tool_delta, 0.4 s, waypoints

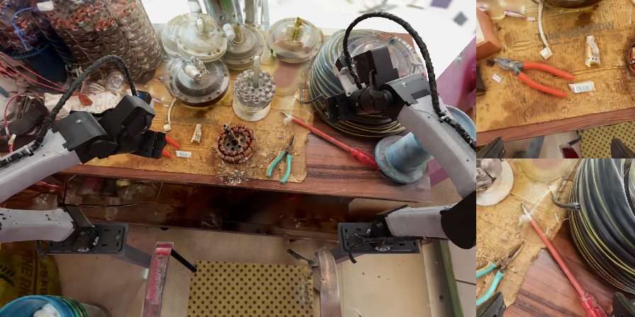R 265 716 459, -17 88 45, 94 0 35, 86. L -236 735 373, 12 88 47, 97 0 -25, 86. Camera 909, 0 92 40, 100 1 0

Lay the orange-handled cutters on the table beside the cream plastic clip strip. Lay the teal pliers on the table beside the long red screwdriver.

done
